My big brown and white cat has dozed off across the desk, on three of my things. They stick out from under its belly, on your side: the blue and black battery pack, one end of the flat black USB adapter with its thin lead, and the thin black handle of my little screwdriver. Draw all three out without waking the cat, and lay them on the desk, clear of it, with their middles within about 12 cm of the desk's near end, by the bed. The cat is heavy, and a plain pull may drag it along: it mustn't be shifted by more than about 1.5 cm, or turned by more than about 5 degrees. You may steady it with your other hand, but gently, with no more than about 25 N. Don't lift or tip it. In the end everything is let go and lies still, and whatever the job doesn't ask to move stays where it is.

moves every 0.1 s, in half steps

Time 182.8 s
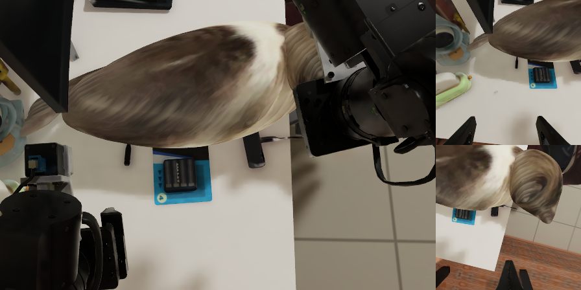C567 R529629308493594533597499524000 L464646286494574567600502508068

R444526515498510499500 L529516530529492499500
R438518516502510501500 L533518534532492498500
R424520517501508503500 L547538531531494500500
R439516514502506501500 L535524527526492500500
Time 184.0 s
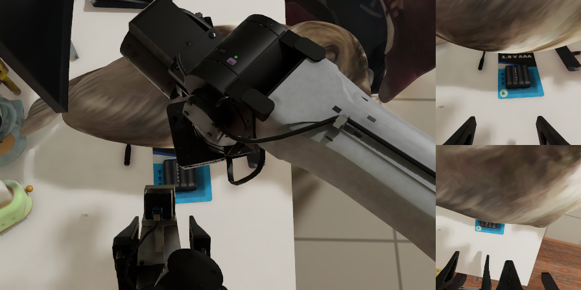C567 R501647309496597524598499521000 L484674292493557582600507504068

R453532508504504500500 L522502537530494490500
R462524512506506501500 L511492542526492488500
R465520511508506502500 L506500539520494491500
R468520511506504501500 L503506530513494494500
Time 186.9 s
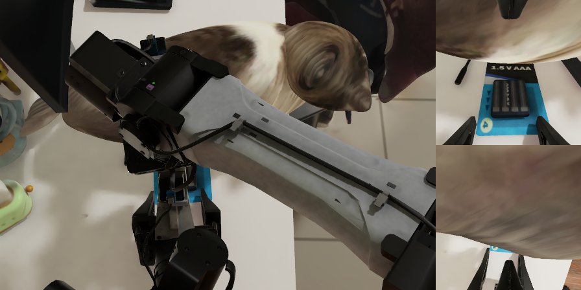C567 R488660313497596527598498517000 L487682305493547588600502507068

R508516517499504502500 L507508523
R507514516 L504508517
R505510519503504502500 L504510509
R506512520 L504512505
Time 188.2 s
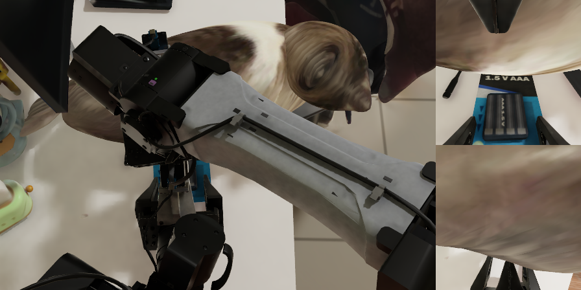C567 R487661315496596529599500516000 L488683310495545589600500506068

R511510521506504499500 L499514494493502503500
R509510520 L499514494495502504500
R509510520 L497514493
R509508520 L497512493
R509508520 L497512493495500504500
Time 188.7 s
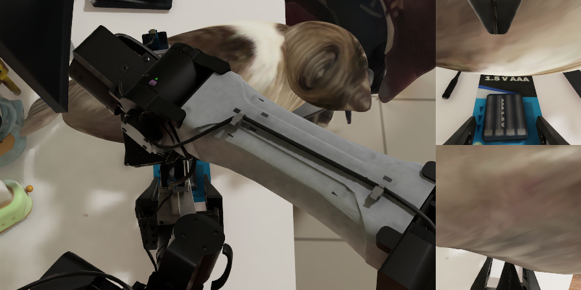C567 R487661315496596529599500516000 L488683310495544590600499506068

R509508520 L497514493493500503500
R509508520 L497512493493500503460
R509508520 L497512493493500503460
R510508518 L495512492495500504460
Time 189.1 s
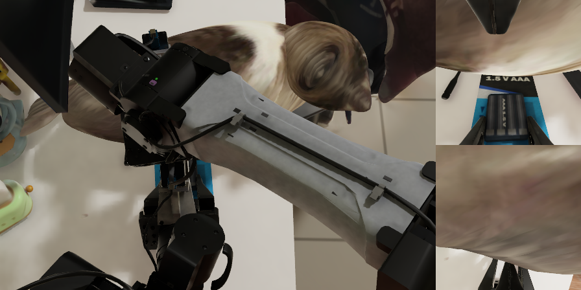C567 R487661315496596529599500516000 L488683310495544590600499506046

R510508518 L497510493496500502460
R510508518 L497510493496500502460
R510508518 L497510493496500502460
R511508521506504499500 L498504485
R510508522506504499500 L499500476
R510508522506504499500 L499500464
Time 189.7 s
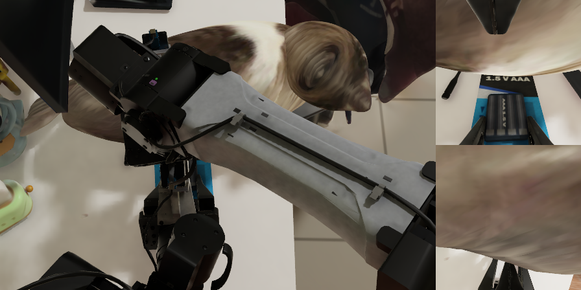C567 R487661315496596529599500516000 L488683310495545589600499506046

R510508522506504499500 L496500453
R510506522506504499500 L498498447
R510506522506504499500 L499498448
R510508522506504499500 L498496447
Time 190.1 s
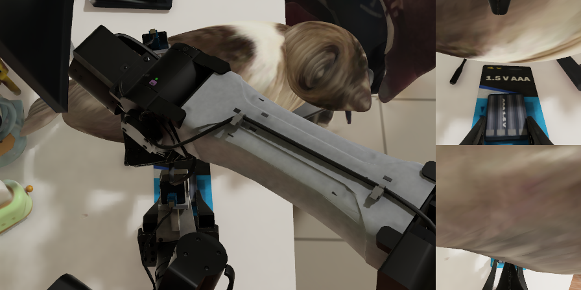C567 R487661315496596529599500516000 L488683303495546589600500505046

R510508522506504499500 L498496447
R511490497499502497500 L498494447
R513474471493500496500 L498492450
R515466460491498495500 L498492457
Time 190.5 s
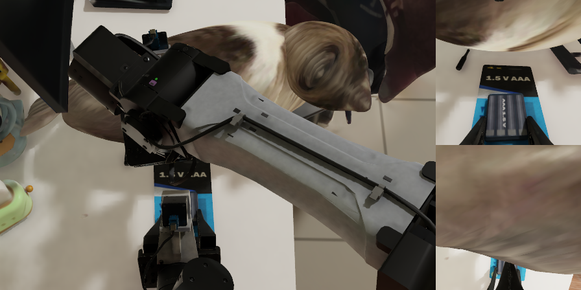C567 R487661315496596529599500516000 L489682296496547588600501504046

R543462465491494495500 L495488440498490499490
R568460474490488496500 L493484423498484499490
R576460479492486498500 L490482421499480497490
R583460488493482500500 L482486423502478497490
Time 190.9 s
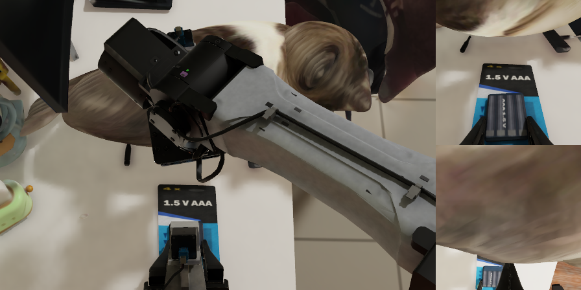C567 R497659315499596527599496516000 L491682285494550586600504505045

R569466486492476502500 L474486435506476494490
R561474488491474504500 L474488439509476494490
R534476486492478505500 L476486462510480492490
R526478488494480506500 L478490482510482492490
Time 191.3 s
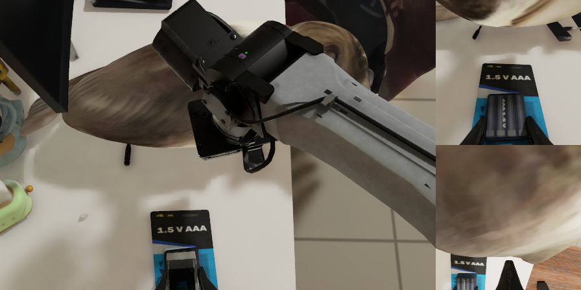C567 R507658316499597523597496523000 L490682277489551585599504510045

R522480490497482505500 L483494494510486492490
R526480492499484506500 L489494498510490495490
R522476495498486508500 L490494501509492496490
R514474497499488509500 L490496501508494498490
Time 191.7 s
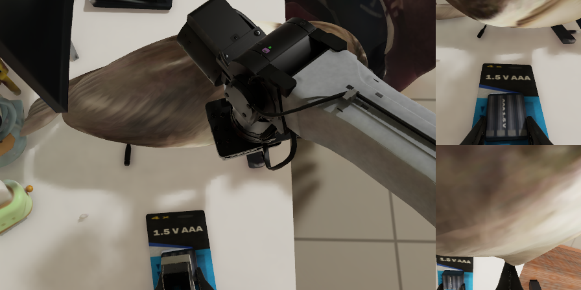C567 R512659316499598521596496527000 L489682276487549586599502514045

R507472497501488510500 L493498500507496497490
R509474496502488508500 L491500499507496497490
R508474498502490508500 L492500498
R507474497502490508500 L492502498
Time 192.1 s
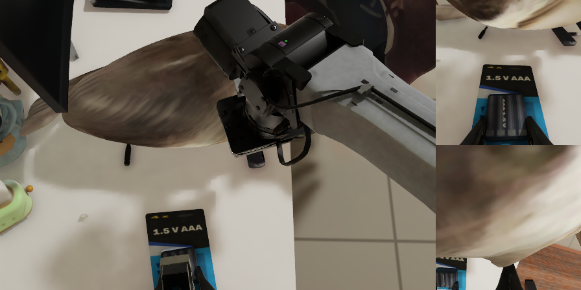C567 R516660317499598520596495529000 L489682277486548587599501515045

R499474494504490509500 L493502496
R494472491503490511500 L493502496
R488472485501490510500 L493502496
R486472484501492510500 L493502493
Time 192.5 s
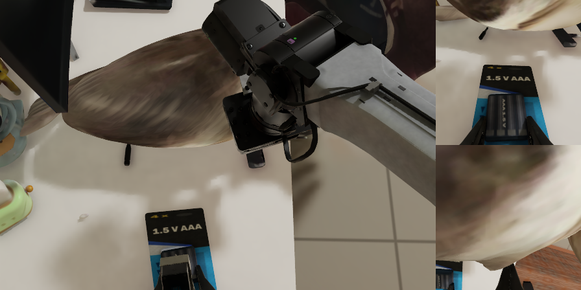C567 R517660319498598521595495530000 L489682277486547587599501516045

R486472484499492509500 L493502493
R486472484499494509500 L493502493
R488476485499494509500 L493502493
R492482486499496506500 L493502493
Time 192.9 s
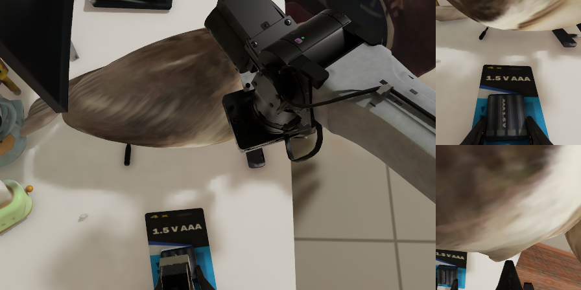C567 R516657318494597522595498531000 L489682277486547587599501515045

R496492488 L491502495
R499502490 L493502496
R500506493 L493502496
R501506494 L496502495
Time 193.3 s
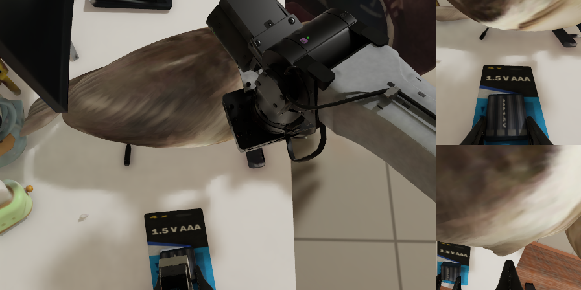C567 R515656318493597522595500532000 L489682277486547587599501515045

R501504494 L496502495
R500504496 L496502495
R501504498 L495502497
L495502497
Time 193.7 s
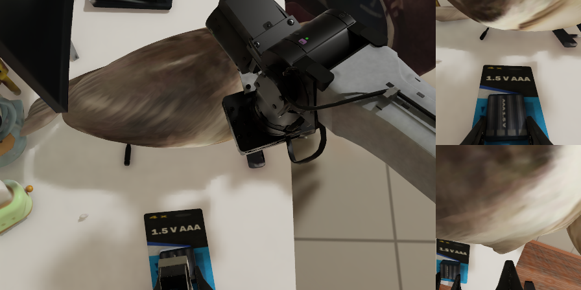C567 R516656317493598521595500532000 L488682277486547587599501515045

L495502497
L496502495
L496502495
L495502497
L495502497
L495502497
L498502496
L498502496
L498502496498500499522
L497502498498500499522
L497502498498500499520
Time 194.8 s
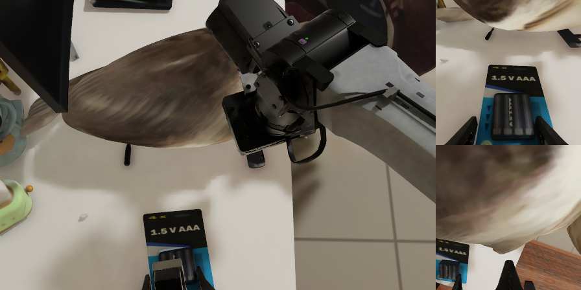C567 R516656317493598521595500532000 L486683276484546587598502517066

L511500502
L511500502
L511500502
L511470502
L511438502
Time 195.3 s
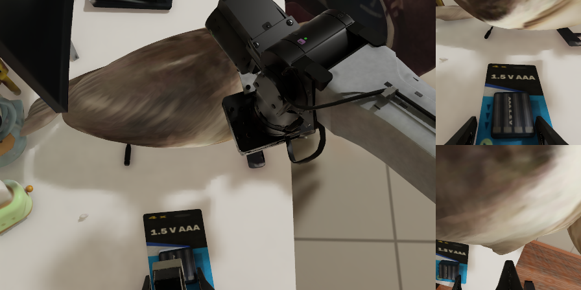C567 R516656317494598521595499532000 L487682275485548586599502516066

L527424524
L546418552506498499500
L557442571507496504482
L561460576508494502482
